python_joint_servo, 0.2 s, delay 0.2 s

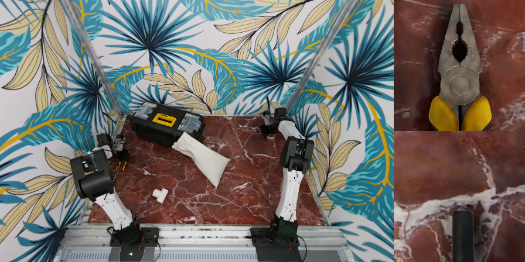R joints -13 143 121 -39 -11 -19, 586 -399 18, 48 8 -87, 17 -99 0, 12. L joints 27 108 63 -19 16 23, 394 452 18, 48 -5 -88, -2 -100 5, 43. Camera -104 48 868, 63 -1 -78, 0 -100 2
right.servo_j([-0.218, 2.491, 2.107, -0.688, -0.188, -0.336])
right.gripper.move(0.012)
left.servo_j([0.467, 1.890, 1.099, -0.339, 0.276, 0.406])
left.gripper.move(0.043)

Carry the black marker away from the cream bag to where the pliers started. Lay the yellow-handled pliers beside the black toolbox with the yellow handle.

right.servo_j([-0.216, 2.489, 2.091, -0.684, -0.188, -0.337])
right.gripper.move(0.000)
left.servo_j([0.458, 1.908, 1.106, -0.297, 0.231, 0.395])
left.gripper.move(0.000)
